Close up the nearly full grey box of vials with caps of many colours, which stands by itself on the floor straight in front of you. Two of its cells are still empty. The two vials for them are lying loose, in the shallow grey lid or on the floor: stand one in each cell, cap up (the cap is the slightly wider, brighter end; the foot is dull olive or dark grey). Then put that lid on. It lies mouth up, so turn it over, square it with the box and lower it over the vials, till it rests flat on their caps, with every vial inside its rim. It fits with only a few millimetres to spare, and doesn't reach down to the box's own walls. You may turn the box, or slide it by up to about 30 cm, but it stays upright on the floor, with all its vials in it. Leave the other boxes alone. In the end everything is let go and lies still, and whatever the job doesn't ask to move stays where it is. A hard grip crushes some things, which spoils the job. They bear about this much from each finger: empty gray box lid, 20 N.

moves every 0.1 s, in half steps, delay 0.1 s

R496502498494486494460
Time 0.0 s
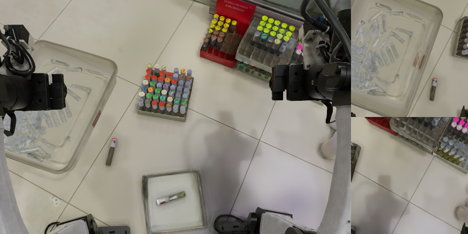C566 R556639331499586550600498504092 L427639326499587550600499503092

R492504494489474487460
R484506491487464481462
R474500491491456477479
R467504484493454476490
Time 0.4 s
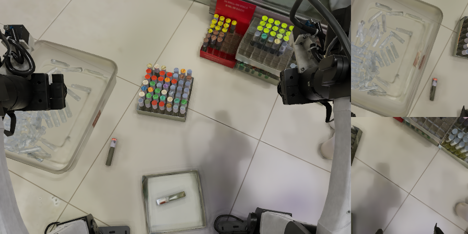C566 R554642329497591542599496516038 L427639326499587550600499503092

R463508480493454474500
R456518470491454473500
R450528459487456473500
R448530453487460473500
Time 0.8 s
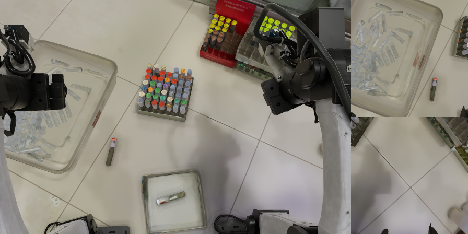C566 R546645325497594535590487541033 L427639326499587550600499503092

R448530453489462475500
R468522466495474482500
R468524466495478484500
R460526462495476482500
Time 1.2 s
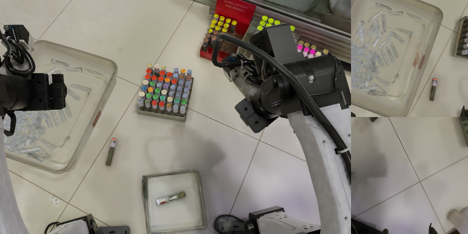C566 R536651319501596527578482561033 L427639326499587550600499503092

R460524464495478484500
R460528464495482484500
R458530462495482484500
R458530464495482486500
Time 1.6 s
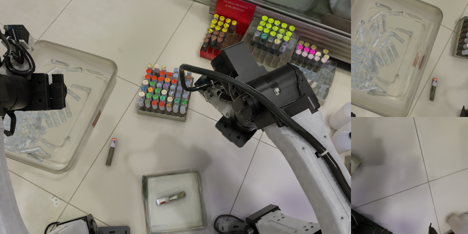C566 R527656312505597523564480574033 L427639326499587550600499503092

R458532466493482486500
R454538465491482483500
R454540465491482483500
R452542465491482483500
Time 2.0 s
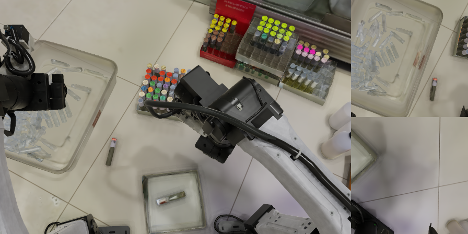C566 R517663305510598518549480585033 L427639326499587550600499503092

R450540465493480484500
R454540467493482486500
R452542469493480486500
R448544469493478486500
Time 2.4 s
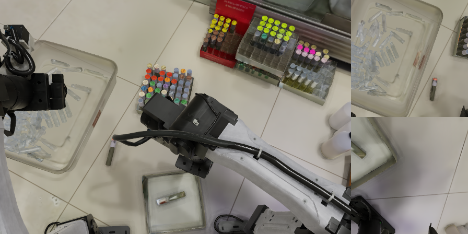C566 R509669298516598514535481592033 L427639326499587550600499503092

R451540471493480486500
R452542469493478486500
R446546467491476485500
R453540471493480488500
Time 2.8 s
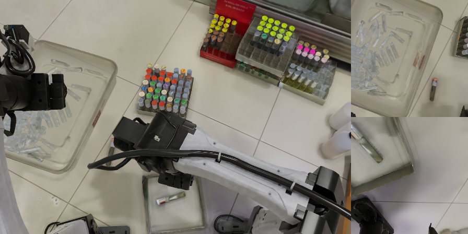C566 R501675293522597512521484596033 L427639326499587550600499503092

R451542471491476487500
R446540469489472489500
R453530475488476493500
R451530477488472493500
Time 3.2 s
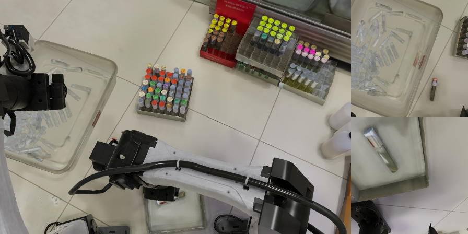C566 R495683288531595510506487599033 L427639326499587550600499503092

R451528477486470493500
R455526480488472495500
R461526482488474495500
R465520486488474497500
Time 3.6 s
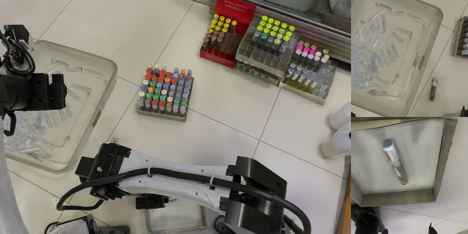C566 R490689285537593509493493599033 L427639326499587550600499503092

R465520486488476495500
R471518488488478497500
R472516490492484502500
R476514493494490504500
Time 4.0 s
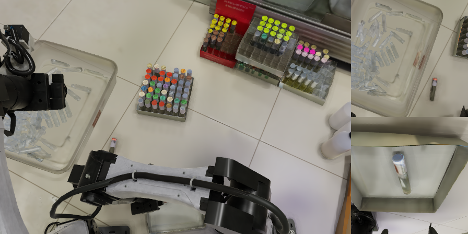C566 R487693283540591509482498598033 L427639326499587550600499503092

R480516493496494504500
R482518493496496504500
R486518493
R492516492
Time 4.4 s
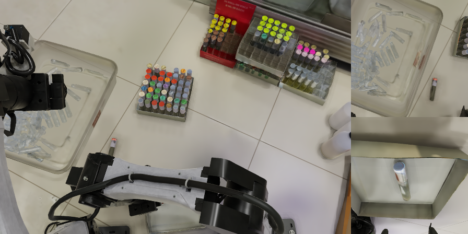C566 R485694283538592509480498598033 L427639326499587550600499503092

R496514492
R498512492
R498510492
R498510492
R498510492
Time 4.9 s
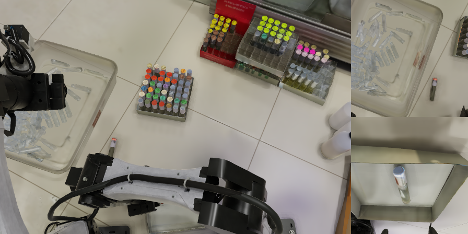C566 R485695283538592509480498598033 L427639326499587550600499503092

R500508494
R500504496
hold
hold
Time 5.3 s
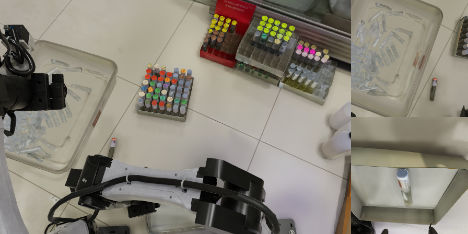C566 R485696282538592508479500598033 L427639326499587550600499503092

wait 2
R500520496502498500500
R500538492502494500500
R507548490500494498500
R508546492500494496500
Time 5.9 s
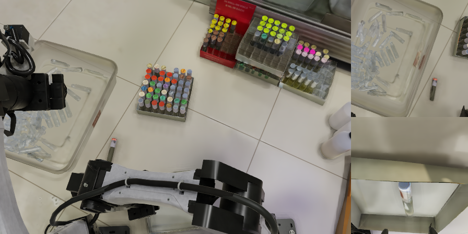C566 R484701281537593509477500597033 L427639326499587550600499503092

R506532496
R506526498
R504524500
R506522502
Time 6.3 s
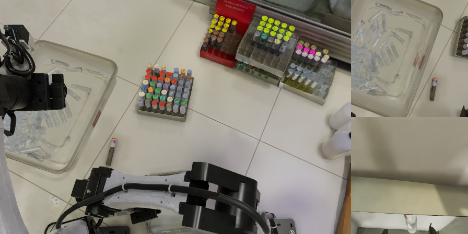C566 R485707280537592509475500597033 L427639326499587550600499503092

R506520500
R504510502
R504510502
R502512502
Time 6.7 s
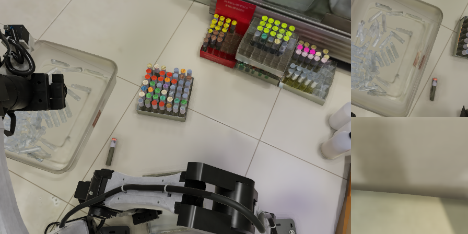C566 R485710280537592509475501597033 L427639326499587550600499503092

R504516502
R506516502
R506510502
R504504502
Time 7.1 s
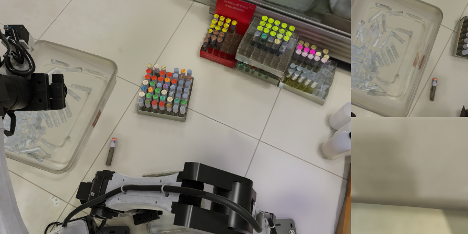C566 R486713279538592509475501597033 L427639326499587550600499503092

hold
hold
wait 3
R500500502502500500477
R500500502502500500477
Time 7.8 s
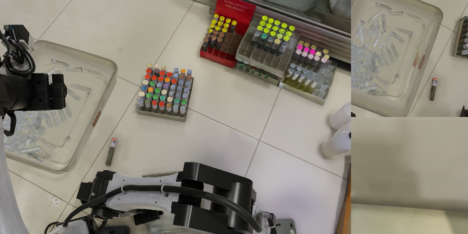C566 R486713279538592509475501597026 L427639326499587550600499503092

R502500502500500500490
hold
hold
hold
R502498502500500500505
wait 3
R504474506 L504506500492502502460
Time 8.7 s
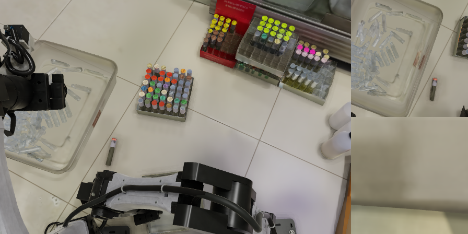C566 R486713279538592509475501597014 L427639326499587550600499503092

R505448512 L506514500482504503460
R505432522505506514500 L508518502476504507460
R492422540510512535500 L508512506477504509478
R495418554511518549500 L510518505479504509489
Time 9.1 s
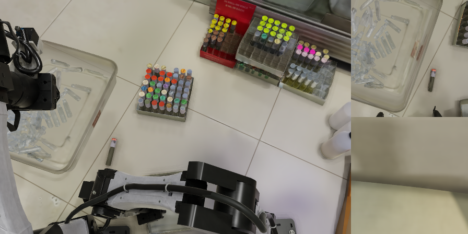C566 R488707281535593509477500597014 L430644326501593536600500500031

R509426557511520547500 L514526505481502511500
R519436559512520545500 L518536505479502511500
R519440561510518545500 L520546501475500509500
R524442565510518545500 L522562499472498508500
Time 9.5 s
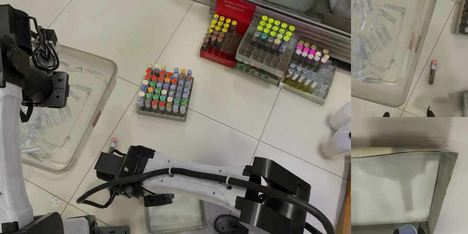C566 R490698290515598512488490599014 L433648327498596528600503495030

R524442567508516544500 L524570499470498508500
R516458543504508530500 L514548497480498507500
R514460543502508530500 L512548499482498507500
R515462549504510536500 L518552499482498507500
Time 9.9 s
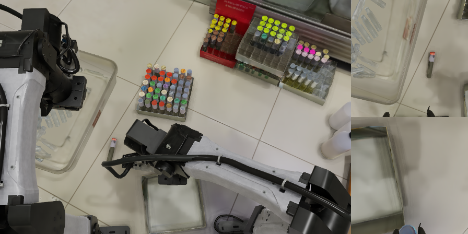C566 R494692300497599517501483599014 L437658327496599514600505493030

R514464543504508532500 L516546501484498507500
R514458543504506534500 L516552501482498507500
R515458551504508538500 L518556503482498507500
R514464543504508532500 L516548501484500507500
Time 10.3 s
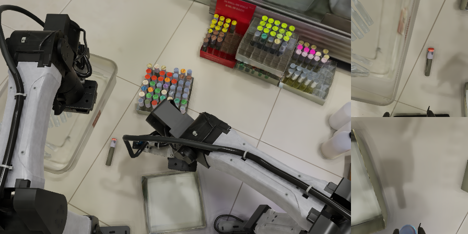C566 R498688311481596521513481597014 L441666327494600503599506491030

R512460543504506536500 L518554501482500507500
R513460551506508540500 L520556501482500507500
R512464543504506534500 L516548499484498507500
R510462541506504536500 L516554497482500507500
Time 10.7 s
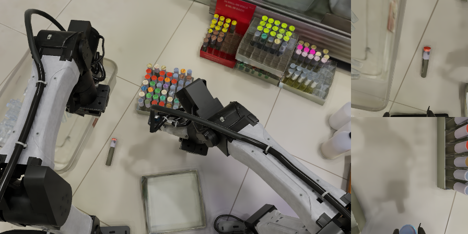C566 R502685319470592526523480595014 L445674327492600494599507489030

R511458551508506542500 L518558499482500507500
R508462538506506534500 L514546499484500507500
R506460536506504538500 L512548497482500507500
R508458544508506544500 L514550499482500507500
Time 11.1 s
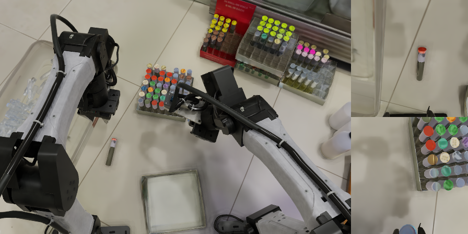C566 R505682328458585531532482593014 L448682327490598485599508487030

R517456557509512549500 L516558497478502507500
R513460551507512550500 L514558495477502509500
R500470528504506538500 L508540496486500507500
R499476522500506538500 L506534496488500505500
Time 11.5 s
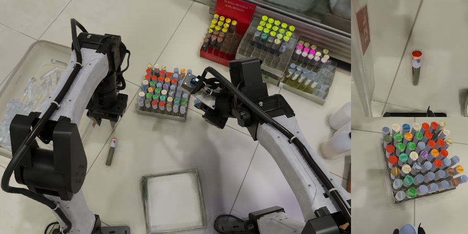C566 R510677339444571543544482588014 L451690327487596474598508484030

R501476524500508540500 L504532496488500505500
R505478524498510538500 L506532496488500505500
R501480516496508538500 L506528496490500505500
R499480514496508536500 L504524498494500504500
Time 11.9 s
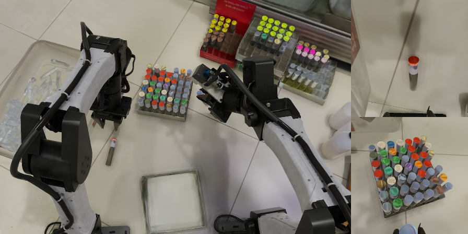C566 R511676344437561548550485585014 L451694327486594469598509483030

R501482512496508534500 L502522498496500504500
R501484510494508530500 L502520496494500504500
R502484508496508532500 L502522492494500504500
R502484508496508534500 L502524494494500504500
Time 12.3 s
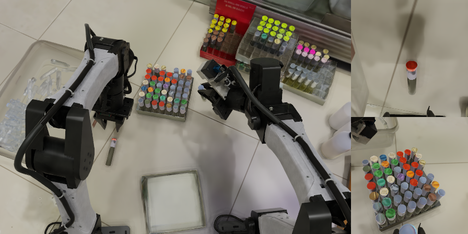C566 R511674347432551553556490582014 L452697327486594468598509482030

R502486506496510536500 L500524494496500504500
R500488502492508530500 L500522494496500504500
R500490498489504521500 L500516492496500504500
R500488498491502514500 L500510494
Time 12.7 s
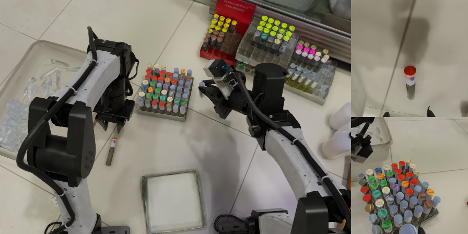C566 R512674349429541557561496579014 L452699327485593467598509482030

R500486500495500510500 L498510494
R500486502497500510500 L498510496
R500486502500500508500 L498508496
R500490500500500506500 L498506496
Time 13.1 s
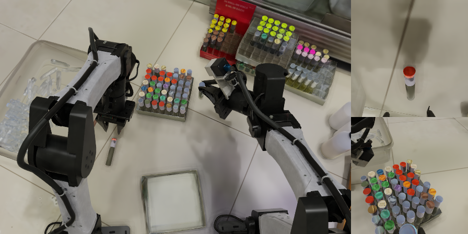C566 R512673349428540557562500579014 L452700327485593466598509482030

R500494500 L498504498
R500494500
R500494502
R500496502
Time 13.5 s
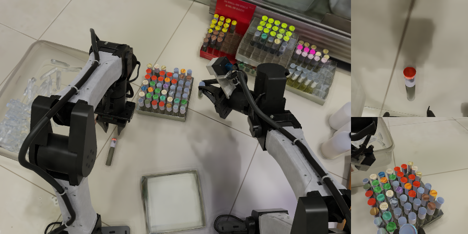C566 R512673348427539556562502579014 L452700326484592465598510482030

R502496502
hold
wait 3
L496518496500498500500
L494534492
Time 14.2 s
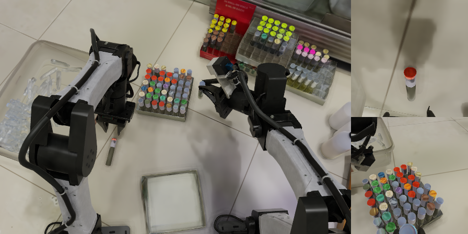C566 R512673349427539557562501579014 L452701327484593466598510482030

L493528488
L493526488
L492524494
L492524492
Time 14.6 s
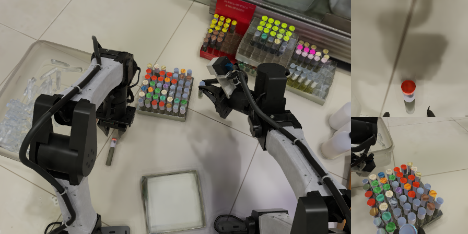C566 R512673349427539557562501579014 L452706325484593466598510482030

L492520492
L492518494
L492516496
L492516496
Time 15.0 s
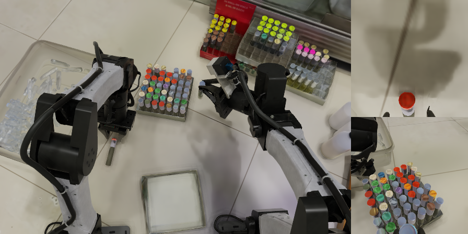C566 R512673349427539557562501579014 L452710324484593466598510482030

L492516496
L494512496
L494506498
L494502500
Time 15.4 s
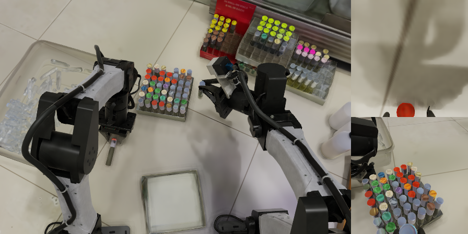C566 R512673349427539557562501579014 L451712324484593466598510482030

L494500500
L494500500
L494500500
L494500500
L494500500
L496500500
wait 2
